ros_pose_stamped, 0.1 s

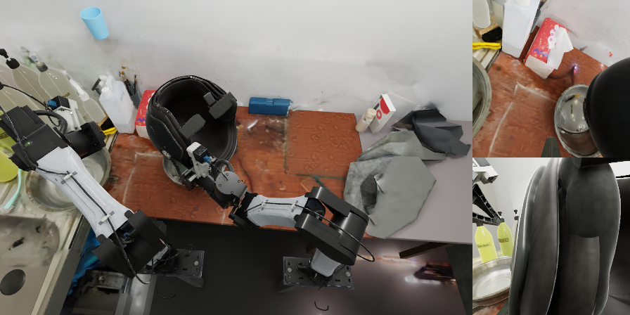R 245 191 260, 61 78 13, 79 -60 -9, 50. L 262 398 308, 73 -6 -68, 29 -88 38, 0. Camera -112 14 890, 49 3 -87, 7 -100 0
right_pose: {position: {x: 0.2454, y: 0.1913, z: 0.2597}, orientation: {x: -0.606, y: -0.262, z: -0.660, w: 0.359}}
right_gripper: {position: 0.0498}
left_pose: {position: {x: 0.2619, y: 0.3983, z: 0.3082}, orientation: {x: 0.891, y: 0.214, z: 0.381, w: 0.124}}
left_gripper: {position: 0.0000}

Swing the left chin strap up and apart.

right_pose: {position: {x: 0.2499, y: 0.1904, z: 0.2843}, orientation: {x: -0.565, y: -0.249, z: -0.723, w: 0.309}}
right_gripper: {position: 0.0165}
left_pose: {position: {x: 0.2619, y: 0.3984, z: 0.3083}, orientation: {x: 0.891, y: 0.214, z: 0.381, w: 0.124}}
